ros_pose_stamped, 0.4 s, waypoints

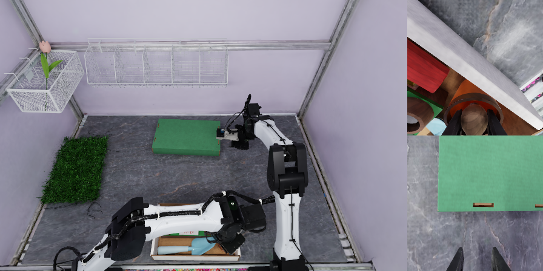R 517 -184 54, 31 44 -84, 95 -5 32, 29. L 100 -130 51, 1 -3 -100, -77 -64 1, 26. Camera -128 -54 864, 65 -1 -76, -1 -100 0
right_pose: {position: {x: 0.5173, y: -0.1842, z: 0.0544}, orientation: {x: -0.670, y: -0.687, z: -0.278, w: 0.047}}
right_gripper: {position: 0.0294}
left_pose: {position: {x: 0.0998, y: -0.1302, z: 0.0513}, orientation: {x: 0.905, y: -0.425, z: 0.011, w: 0.011}}
left_gripper: {position: 0.0256}

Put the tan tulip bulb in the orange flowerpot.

right_pose: {position: {x: 0.5173, y: -0.1842, z: 0.0544}, orientation: {x: -0.669, y: -0.688, z: -0.278, w: 0.048}}
right_gripper: {position: 0.0288}
left_pose: {position: {x: 0.0999, y: -0.1304, z: 0.0468}, orientation: {x: 0.907, y: -0.421, z: 0.011, w: 0.011}}
left_gripper: {position: 0.0150}
